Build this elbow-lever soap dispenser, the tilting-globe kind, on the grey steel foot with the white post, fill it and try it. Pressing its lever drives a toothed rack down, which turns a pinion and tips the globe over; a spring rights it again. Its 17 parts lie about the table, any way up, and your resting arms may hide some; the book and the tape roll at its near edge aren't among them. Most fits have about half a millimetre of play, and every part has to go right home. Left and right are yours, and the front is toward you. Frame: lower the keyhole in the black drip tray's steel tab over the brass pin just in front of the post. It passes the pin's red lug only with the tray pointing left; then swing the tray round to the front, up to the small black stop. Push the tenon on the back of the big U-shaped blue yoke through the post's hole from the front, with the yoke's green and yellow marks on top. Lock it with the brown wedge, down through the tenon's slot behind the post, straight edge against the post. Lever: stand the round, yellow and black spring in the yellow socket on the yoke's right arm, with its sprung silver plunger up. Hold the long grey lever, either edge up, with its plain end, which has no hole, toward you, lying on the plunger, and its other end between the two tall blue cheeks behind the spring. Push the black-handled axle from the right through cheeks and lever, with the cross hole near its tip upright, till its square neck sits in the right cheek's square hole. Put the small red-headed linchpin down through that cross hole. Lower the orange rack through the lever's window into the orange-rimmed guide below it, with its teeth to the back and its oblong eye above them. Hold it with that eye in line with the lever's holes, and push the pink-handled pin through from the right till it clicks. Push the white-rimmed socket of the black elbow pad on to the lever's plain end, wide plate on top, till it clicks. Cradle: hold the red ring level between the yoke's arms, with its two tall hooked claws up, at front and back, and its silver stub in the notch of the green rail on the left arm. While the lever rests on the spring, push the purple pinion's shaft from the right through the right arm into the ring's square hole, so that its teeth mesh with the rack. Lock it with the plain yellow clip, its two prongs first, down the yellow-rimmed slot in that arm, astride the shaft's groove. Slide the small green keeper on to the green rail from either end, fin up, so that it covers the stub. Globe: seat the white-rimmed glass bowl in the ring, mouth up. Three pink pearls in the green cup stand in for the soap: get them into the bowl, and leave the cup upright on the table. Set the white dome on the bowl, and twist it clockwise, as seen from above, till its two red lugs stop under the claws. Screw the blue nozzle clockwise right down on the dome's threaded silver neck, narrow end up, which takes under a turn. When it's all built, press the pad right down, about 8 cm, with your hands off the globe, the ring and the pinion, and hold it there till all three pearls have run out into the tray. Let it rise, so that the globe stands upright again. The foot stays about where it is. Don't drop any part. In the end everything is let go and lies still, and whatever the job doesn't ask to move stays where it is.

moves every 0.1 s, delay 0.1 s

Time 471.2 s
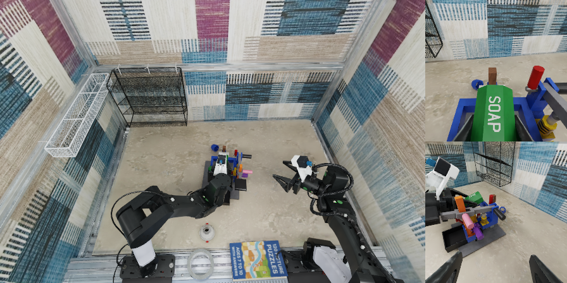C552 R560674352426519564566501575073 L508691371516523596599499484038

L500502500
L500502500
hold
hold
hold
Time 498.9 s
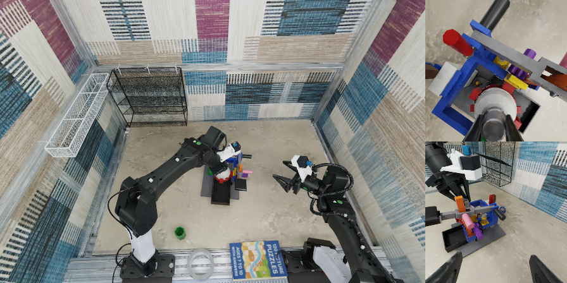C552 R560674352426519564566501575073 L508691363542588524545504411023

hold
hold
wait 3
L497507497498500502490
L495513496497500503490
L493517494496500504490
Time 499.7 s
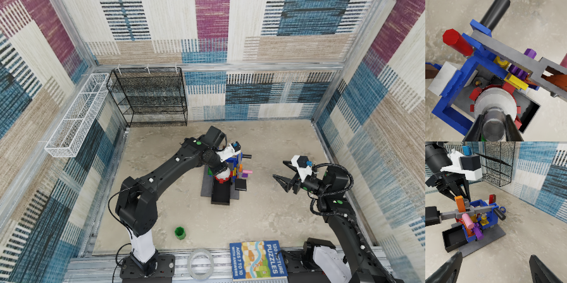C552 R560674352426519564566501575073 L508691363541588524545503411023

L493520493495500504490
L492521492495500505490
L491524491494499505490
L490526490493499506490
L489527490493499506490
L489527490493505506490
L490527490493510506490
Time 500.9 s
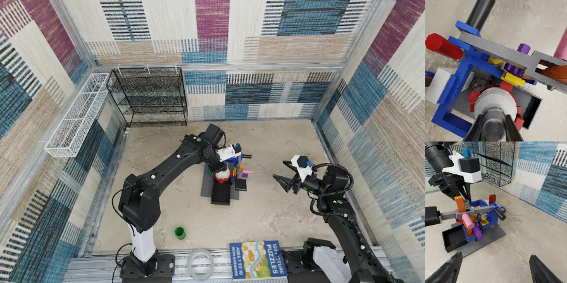C552 R560674352426519564566501575073 L508691363543589517530503405023

L492524489493523505490
L492524489494521505490
L492524489493521505490
L492524489494519505490
L492524490494519505490
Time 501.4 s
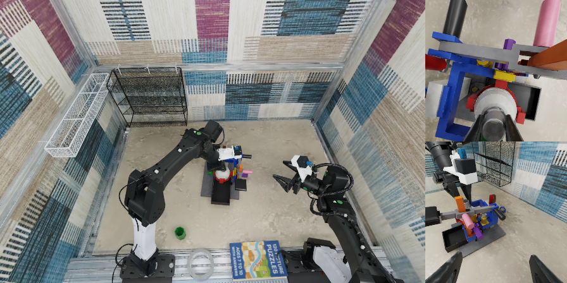C552 R560674352426519564566501575073 L508691363545589506508502400023

L492523490494517504490
L492523491494516504490
L492523491494515504490
L492523491494514505490
L493523492494513505490
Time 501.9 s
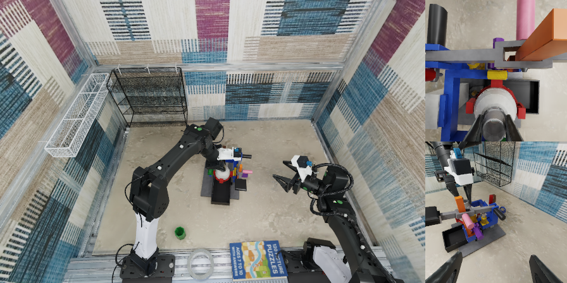C552 R560674352426519564566501575073 L508691362546589498491502400023

L500500500500500500490
L500500500500500500490
hold
L498501501
L498501501
L498501501
L498501501
L498501501
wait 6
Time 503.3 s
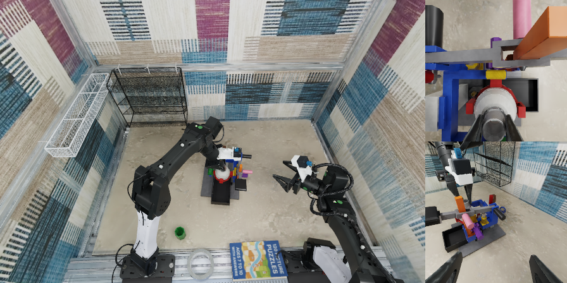C552 R560674352426519564566501575073 L508691362545589496489501401023

hold
hold
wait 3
L500501500500500500525
L500501500500500500525
L500501500500500500522
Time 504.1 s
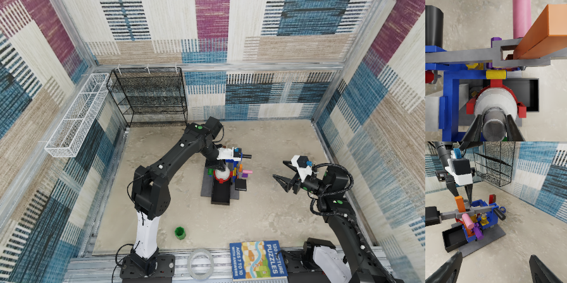C552 R560674352426519564566501575073 L508692363545589497488503401047

L500498497
L500498496
L500498496
L500498496
L500498496
L494489498
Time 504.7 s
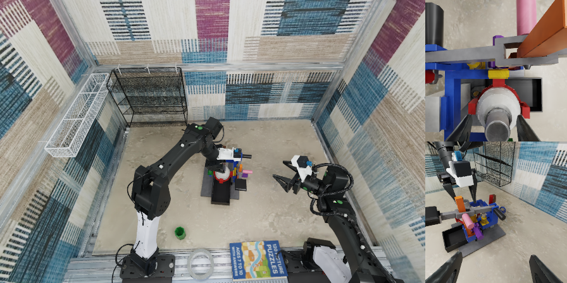C552 R560674352426519564566501575073 L508692363545589497488503401047

L489480500
L486471502
L483466504
L487461513500494496500
L491457522499488494500
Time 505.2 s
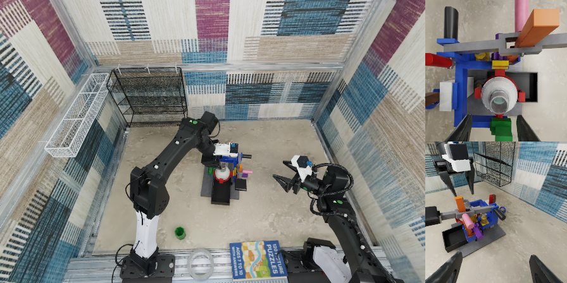C552 R560674352426519564566501575073 L504684365545589499490504401047

L494467531497482493510
L492484535493478492510
L490506535488476493506
L489516538487475492500
L490520541488475491500
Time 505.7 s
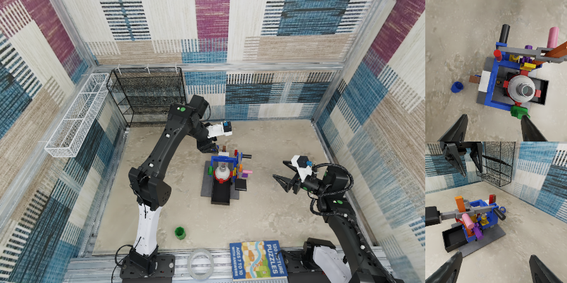C552 R560674352426519564566501575073 L500672377551585510513504401057

L491520544490475490500
L496514535494482491500
L496516536495483491500
L495518537495483491500
L495519534495484492500
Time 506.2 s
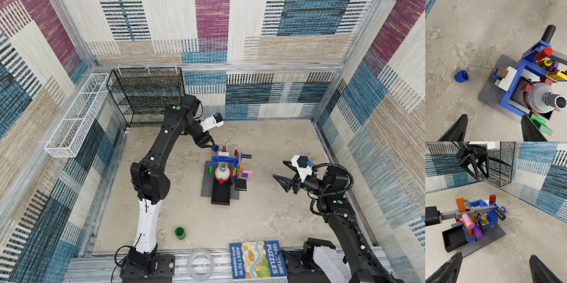C552 R560674352426519564566501575073 L495679390554582515541490409058

L492528536494484492500
L491532536495484491500
L491533536495484491500
L491538535496485492500
L492539533498486492500
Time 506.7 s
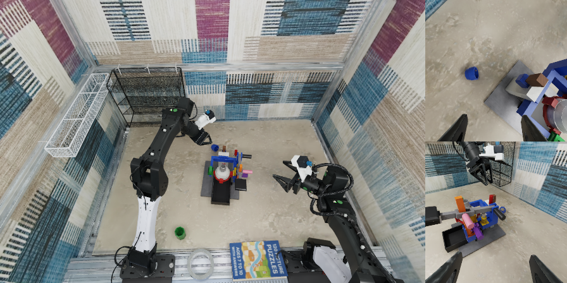C552 R560674352426519564566501575073 L490688399556581519556481419058

L492543530498487492500
L495532525500491493500
L497528525502492493500
L499527522503494493500
L500531518501494494500
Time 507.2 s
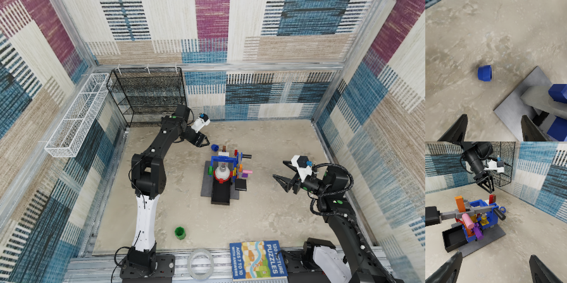C552 R560674352426519564566501575073 L487703406557578524566474429058

L500528516501495495500
L500522516502496496500
L502518514502497496500
L504517512502498497500
L505517510501499497500
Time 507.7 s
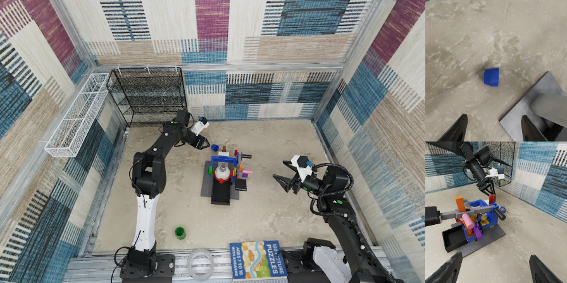C552 R560674352426519564566501575073 L487709408558577527568472432058

L506518509
L507518508
L508517507
L508515507
L506511507
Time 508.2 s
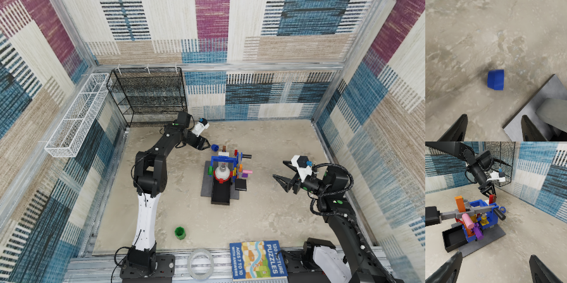C552 R560674352426519564566501575073 L487713410558577527569471434058

L505509506
L505508505
L505508505
L505508504
L505508504
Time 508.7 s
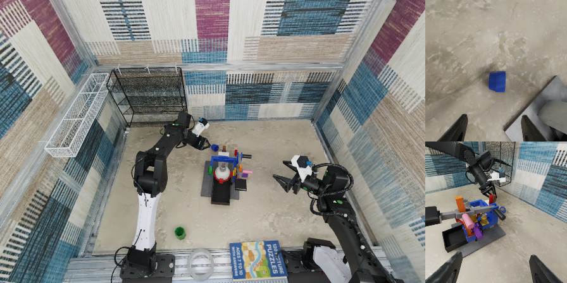C552 R560674352426519564566501575073 L487713411558576528569471434058

L505507504
L504503502
L503500501
L502497501
L501497501
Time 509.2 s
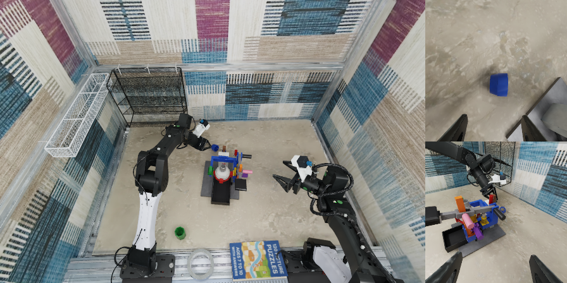C552 R560674352426519564566501575073 L488716412560575528568471433058

hold
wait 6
L506505501
L512512502499501500500
L517518503499502500500
L517521504
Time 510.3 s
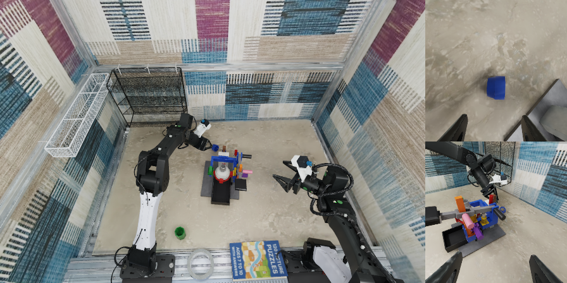C552 R560674352426519564566501575073 L491716412560575527568470433058

L512518503499502500500
L505510504
L501502505
L501503504
L503506504
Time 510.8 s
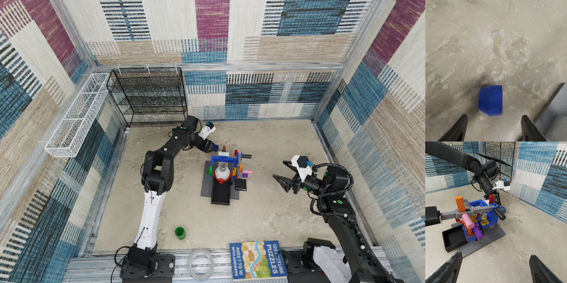C552 R560674352426519564566501575073 L495721412561576524566469432058

L505508505
L504508504
L505509503
L504508504
L505508505
